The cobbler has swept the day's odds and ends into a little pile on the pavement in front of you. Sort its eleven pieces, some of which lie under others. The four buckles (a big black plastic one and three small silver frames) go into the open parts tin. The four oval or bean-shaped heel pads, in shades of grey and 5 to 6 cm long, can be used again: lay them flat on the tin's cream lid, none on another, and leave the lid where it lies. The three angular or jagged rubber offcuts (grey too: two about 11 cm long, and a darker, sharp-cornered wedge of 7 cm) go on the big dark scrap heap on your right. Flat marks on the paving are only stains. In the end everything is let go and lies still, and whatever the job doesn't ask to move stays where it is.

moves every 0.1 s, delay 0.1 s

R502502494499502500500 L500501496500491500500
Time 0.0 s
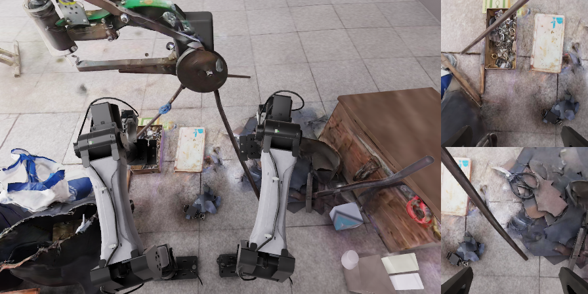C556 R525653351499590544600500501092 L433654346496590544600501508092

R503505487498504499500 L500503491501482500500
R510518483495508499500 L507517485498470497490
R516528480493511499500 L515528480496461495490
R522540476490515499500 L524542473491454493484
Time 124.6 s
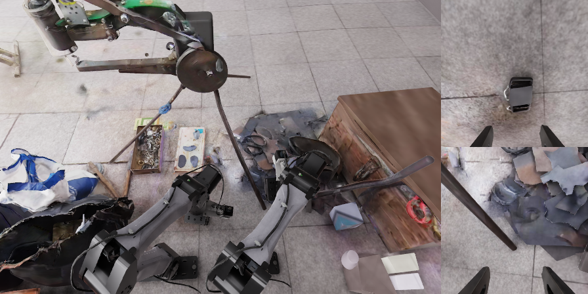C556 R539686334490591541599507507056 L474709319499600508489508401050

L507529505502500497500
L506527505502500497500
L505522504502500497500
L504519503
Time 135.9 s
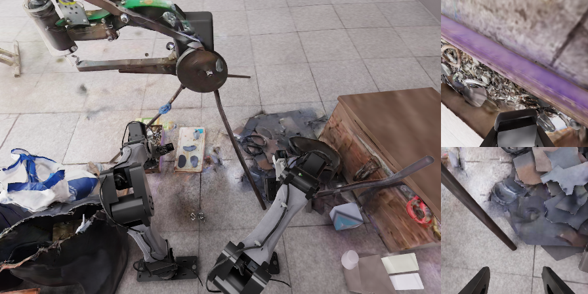C556 R539686334490591541599507507056 L416716381477589540536546419039

L499499509504500500506
L499499509504500500500
L499499509504500500500
L499499509504500500500
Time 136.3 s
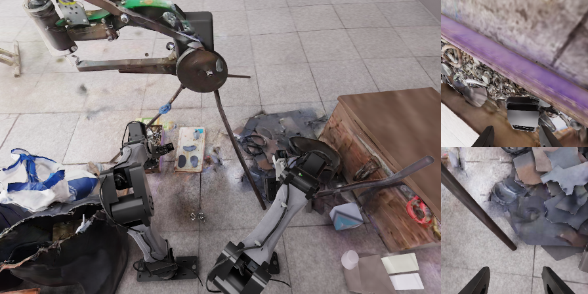C556 R539686334490591541599507507056 L416715381477589540536546419048

L501495500501500500500
L504490490498500499500
L504475488498497501500
L505460488499494502500
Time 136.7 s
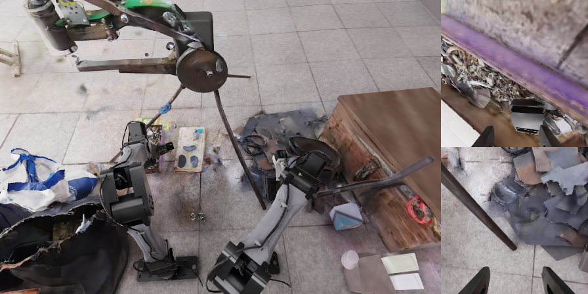C556 R539686334490591541599507507056 L416716382477588541536547419048

L513453474499492502500
L520450463499491502500
L533458445496486501500
L540471428493481499500
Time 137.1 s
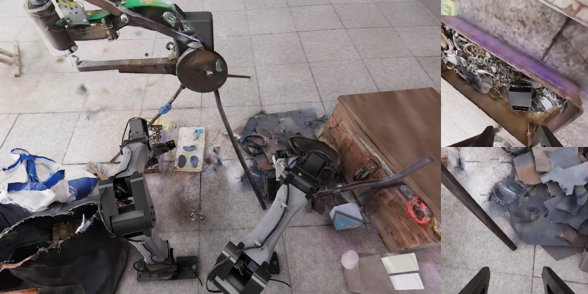C556 R539686334490591541599507507056 L421705376476588540539547421048

L545481419488470495500
L545481418486460492500
L547484420485453489495
L548484420484449487495
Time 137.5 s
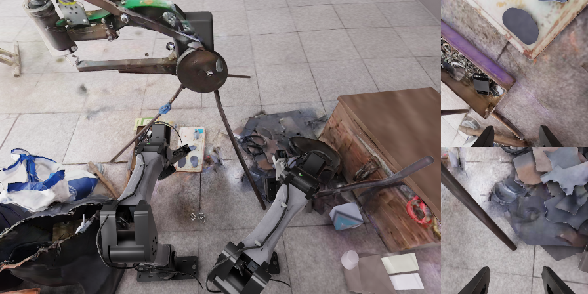C556 R539686334490591541599507507056 L440699358476593527559536427047

L546485419485448487494
L545487418485447487500
L546487423489448485495
L547487428492449484500
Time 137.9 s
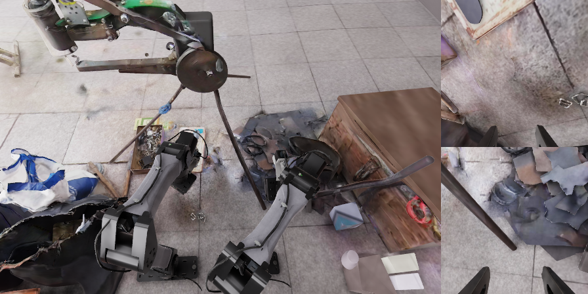C556 R539686334490591541599507507056 L458698339484598506588517456040

L545498440496458483500
L542508452499467484500
L526519467500480491500
L516523482501490495500
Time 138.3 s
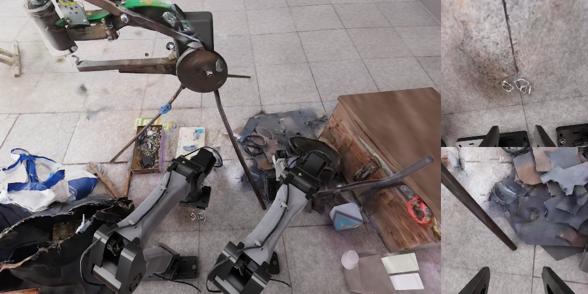C556 R539686334490591541599507507056 L474700322499600500599501486038

L506517491501495499500
L502511493501498500500
L501505495500499501500
L499504495499499502500
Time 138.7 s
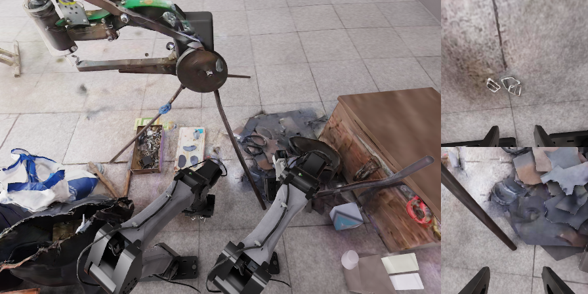C556 R539686334490591541599507507056 L477706319501600499600499491038

L498501495
L498500495
L497499495
L497499495
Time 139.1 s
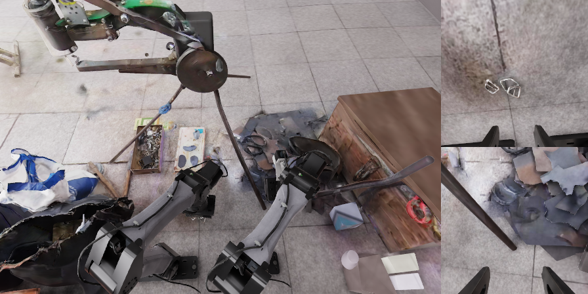C556 R539686334490591541599507507056 L477707319501600499600499492038

L497499495
L497499495
L497499495
L497499495
L497499495
L496499495
L496499496
L496499496
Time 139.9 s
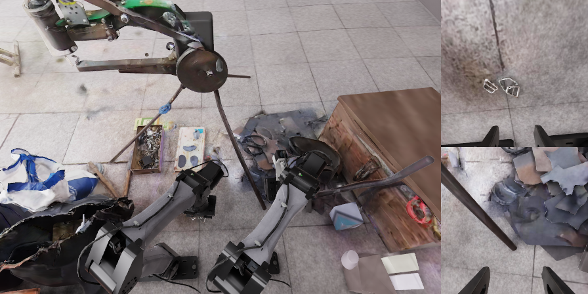C556 R539686334490591541599507507056 L477707318501600499600499492038

L496499496
L494506501501503503500
L491512505503506505500
L493522507503507504500
L496529511504508502500
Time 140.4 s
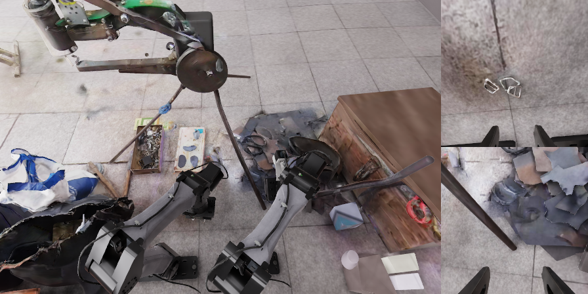C556 R539686334490591541599507507056 L476710318499600498600501490038

L498530511504506501500
L499528510504505501500
L499522510504503501500
L498520508504502501500
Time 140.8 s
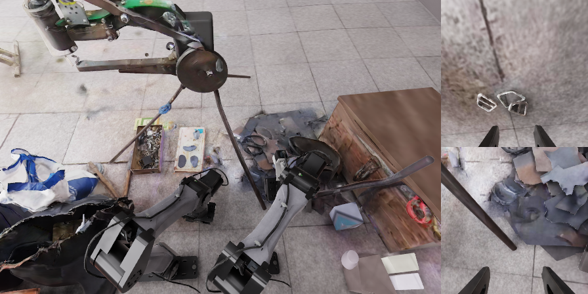C556 R539686334490591541599507507056 L475720317497600497599502486038

L496514506503502502500
L495510504502501502500
L499504502501500500500
L502502499499499499500
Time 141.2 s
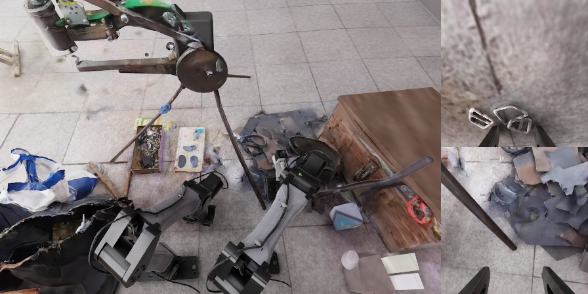C556 R539686334490591541599507507056 L475724317497600497599503485038

L502502499
L501502500
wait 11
L501491500501500499500
L501480500502500498500
L505480505
L508481510
L508491511
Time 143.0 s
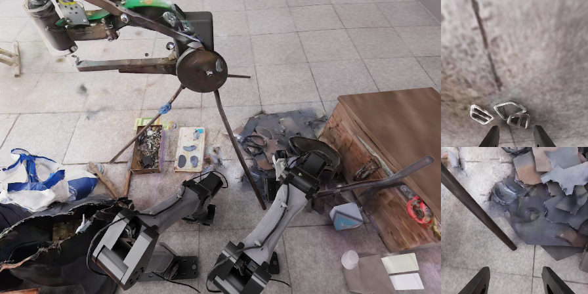C556 R539686334490591541599507507056 L476722317498600498599501486037

L504502506501500499500
L501507502
L502508503
L500507501500500500500
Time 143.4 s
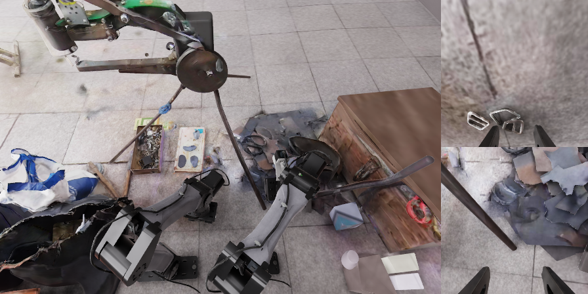C556 R539686334490591541599507507056 L477723319499600498599501486037

L500505500
L498503498
L496503495
L495503495
L495503495
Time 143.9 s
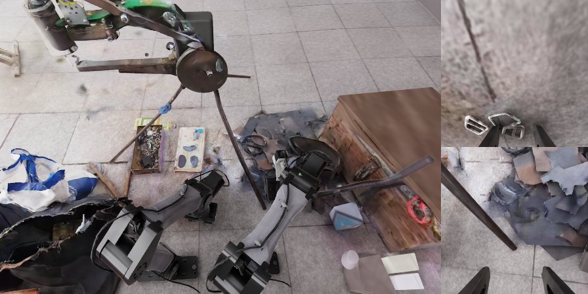C556 R539686334490591541599507507056 L477724319499600498599501486037

L496503496
L497503496
L496503496
L496502496
L496503496
L496503496
L496503496
L497503496
L497503496
L496503496
L496503496
L496492496
L495481495
L497476496
L499473498501500499500
